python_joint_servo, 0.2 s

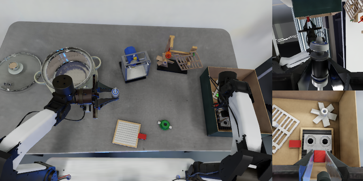R joints -12 86 73 -69 29 77, 259 -447 138, -4 -50 -87, -100 4 2, 18. L joints -19 83 44 29 65 -163, 286 36 233, 9 -99 -8, 99 8 11, 26. Camera 15 -4 852, 42 -6 -90, -1 -100 6
right.servo_j([-0.201, 1.500, 1.272, -1.209, 0.512, 1.352])
right.gripper.move(0.018)
left.servo_j([-0.330, 1.445, 0.766, 0.506, 1.142, -2.836])
left.gripper.move(0.026)

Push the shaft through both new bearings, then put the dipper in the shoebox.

right.servo_j([-0.203, 1.501, 1.206, -1.122, 0.509, 1.351])
right.gripper.move(0.000)
left.gripper.move(0.000)
